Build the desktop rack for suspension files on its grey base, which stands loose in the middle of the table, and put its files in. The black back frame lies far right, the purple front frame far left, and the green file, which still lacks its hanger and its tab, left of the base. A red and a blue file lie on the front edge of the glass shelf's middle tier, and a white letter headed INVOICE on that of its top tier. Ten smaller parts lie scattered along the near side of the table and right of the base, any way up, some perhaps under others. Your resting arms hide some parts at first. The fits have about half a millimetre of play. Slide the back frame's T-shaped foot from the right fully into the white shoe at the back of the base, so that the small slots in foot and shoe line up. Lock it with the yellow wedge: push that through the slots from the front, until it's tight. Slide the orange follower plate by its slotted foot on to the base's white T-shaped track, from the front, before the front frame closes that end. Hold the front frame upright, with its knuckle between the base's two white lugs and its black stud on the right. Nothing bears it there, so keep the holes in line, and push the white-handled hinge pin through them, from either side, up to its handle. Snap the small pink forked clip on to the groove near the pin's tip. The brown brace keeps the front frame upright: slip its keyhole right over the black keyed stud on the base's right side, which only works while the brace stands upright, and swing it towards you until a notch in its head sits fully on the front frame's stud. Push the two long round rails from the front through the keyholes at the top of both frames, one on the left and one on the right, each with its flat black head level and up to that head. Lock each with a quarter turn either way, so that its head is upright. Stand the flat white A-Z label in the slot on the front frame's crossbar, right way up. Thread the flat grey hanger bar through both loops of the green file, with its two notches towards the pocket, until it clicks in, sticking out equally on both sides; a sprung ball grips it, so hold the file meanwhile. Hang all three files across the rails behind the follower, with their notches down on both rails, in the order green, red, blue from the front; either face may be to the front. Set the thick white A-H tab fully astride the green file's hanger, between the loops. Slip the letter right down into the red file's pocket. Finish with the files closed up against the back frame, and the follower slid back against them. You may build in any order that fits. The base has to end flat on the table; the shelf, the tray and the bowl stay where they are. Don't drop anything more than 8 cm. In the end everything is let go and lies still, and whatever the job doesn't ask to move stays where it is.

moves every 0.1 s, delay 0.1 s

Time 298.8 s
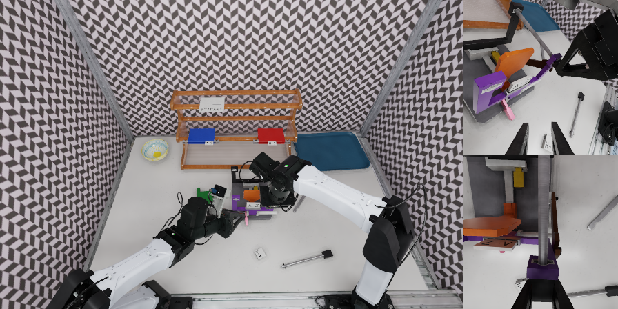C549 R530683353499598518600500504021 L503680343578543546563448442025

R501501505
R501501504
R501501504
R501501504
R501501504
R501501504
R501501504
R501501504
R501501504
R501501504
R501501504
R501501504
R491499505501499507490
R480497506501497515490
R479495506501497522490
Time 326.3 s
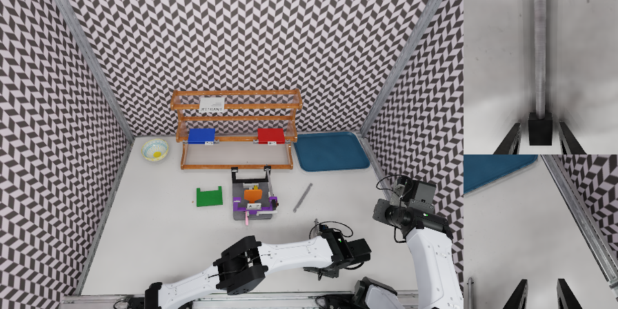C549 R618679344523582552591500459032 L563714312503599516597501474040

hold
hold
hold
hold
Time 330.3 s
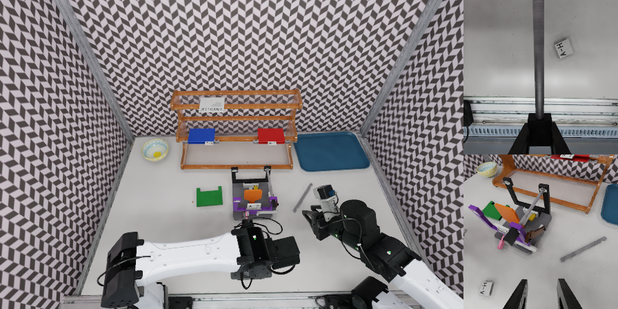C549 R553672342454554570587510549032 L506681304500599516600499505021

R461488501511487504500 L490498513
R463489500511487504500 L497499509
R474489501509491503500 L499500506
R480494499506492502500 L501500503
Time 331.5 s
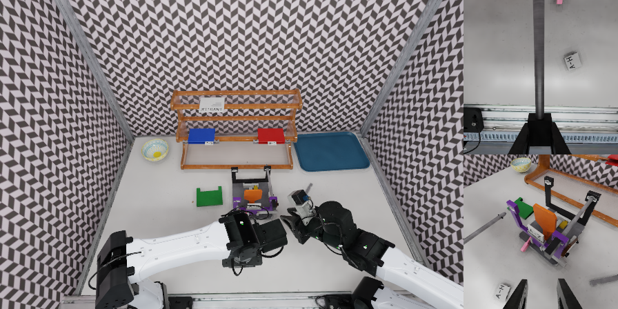C549 R536675341440552561574506567032 L502681309500599515600500505021

R490499495502495501500
R492497497503496502500
R493496498503497502500
R493496498503497502500
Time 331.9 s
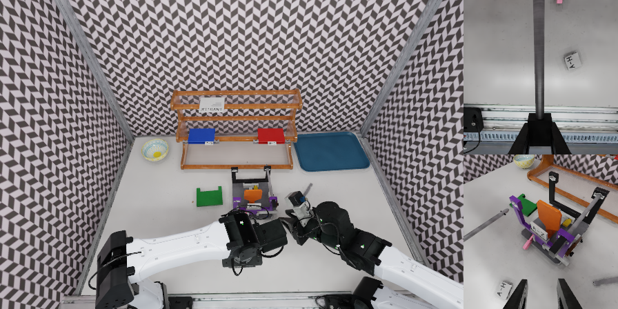C549 R535676340440554559572506569032 L502681309499599515600500505022

R493496497502497502500
R495497498502497502500
R497498499
R498499499
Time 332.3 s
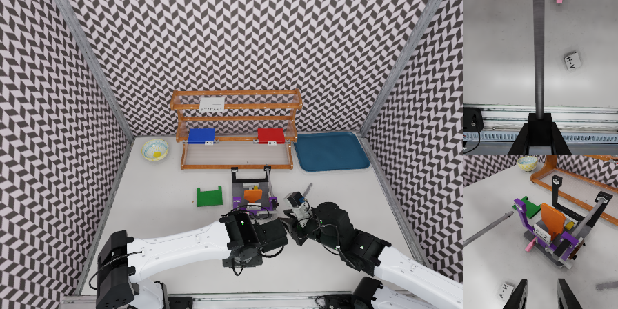C549 R534676339438552559571506570032 L502681309499599515600500505022

R499498500
hold
hold
hold
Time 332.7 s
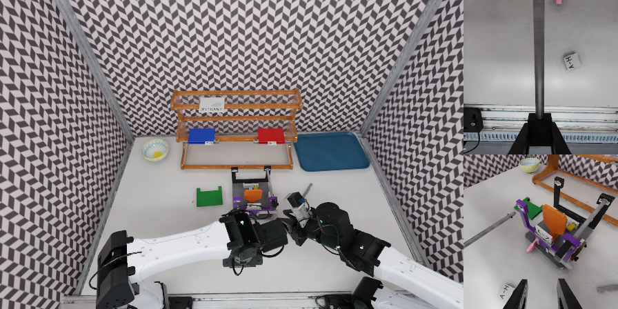C549 R533675339437551558570506571032 L502681309500599515600500505022

L500500502
L500500504
L500500505
L500500505
L500500505501501500490
L501500505
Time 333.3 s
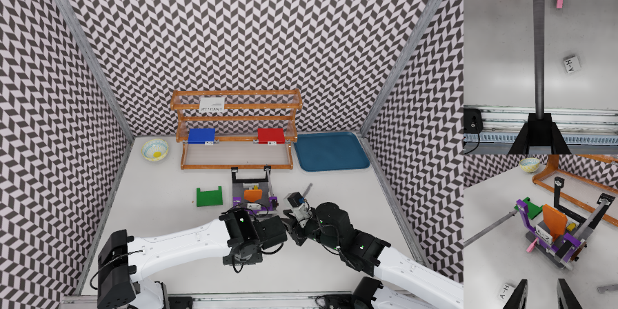C549 R533675339437551558570506571032 L502681311500599515600500506022

L500501505501500500490
L500501506
L500501504
L500500503
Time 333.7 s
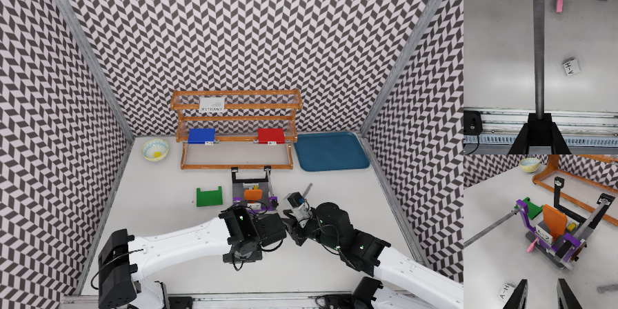C549 R533675339437551558570506571032 L502681312500599515600499506022

hold
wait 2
L499500502
L499500503
L499500504
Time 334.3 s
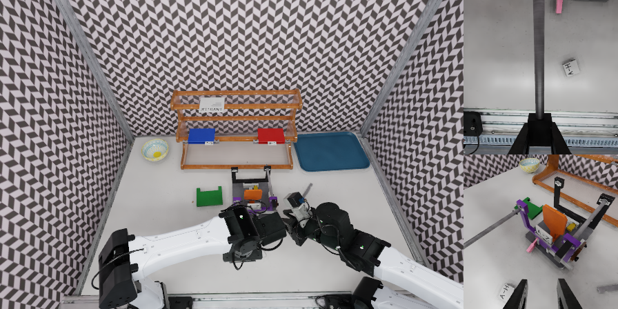C549 R533675339437551558570506571032 L502681312500599515600499506022

L499500504
L500500504
L500500504
L500500504501500501490
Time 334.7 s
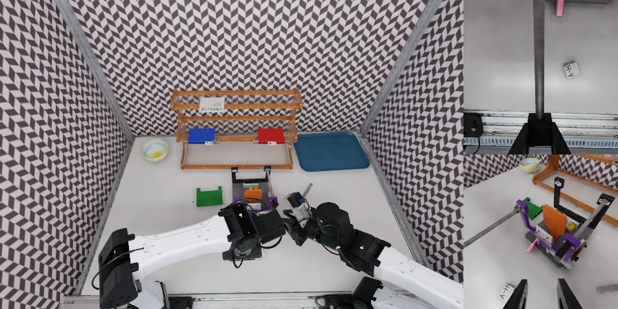C549 R533675339437551558570506571032 L502681314500599515600499506022

L500500504
L501500504
L499500504
L499500505
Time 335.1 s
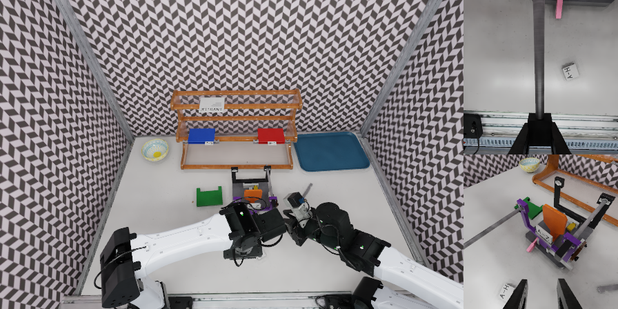C549 R533675339437551558570506571032 L502681314499599515600500506022

L499500505
L499500505
L499500505
L499500505
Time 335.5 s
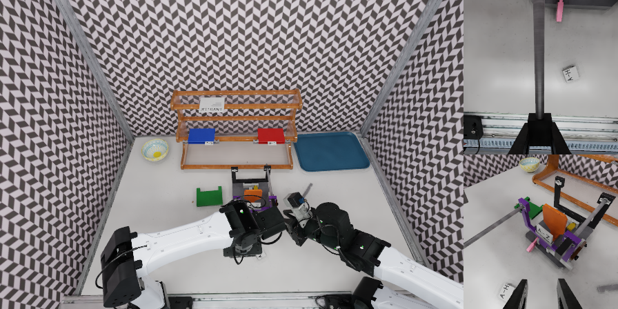C549 R533675339437551558570506571032 L502681316499599515600500507022

L500500505
L500500505
L500500505
L500500505
